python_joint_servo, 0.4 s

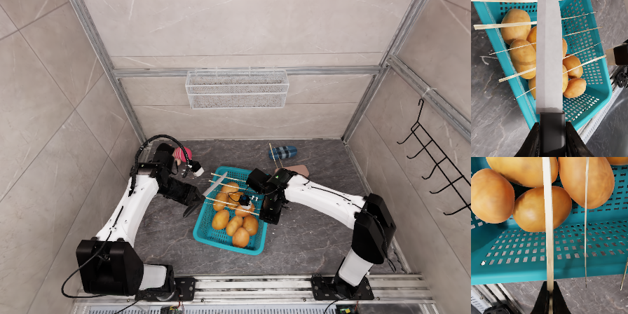R joints 48 99 80 -68 1 -23, 214 -62 128, 2 3 -100, 94 -33 1, 5. L joints -3 78 68 -71 35 23, 250 193 205, 11 -59 -80, -52 -72 46, 24. Camera -133 54 883, 65 1 -76, 0 -100 -1
right.servo_j([0.841, 1.730, 1.391, -1.185, 0.011, -0.400])
right.gripper.move(0.005)
left.servo_j([-0.050, 1.360, 1.194, -1.234, 0.616, 0.409])
left.gripper.move(0.024)

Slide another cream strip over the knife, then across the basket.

right.servo_j([0.848, 1.763, 1.420, -1.196, 0.003, -0.400])
right.gripper.move(0.000)
left.gripper.move(0.000)
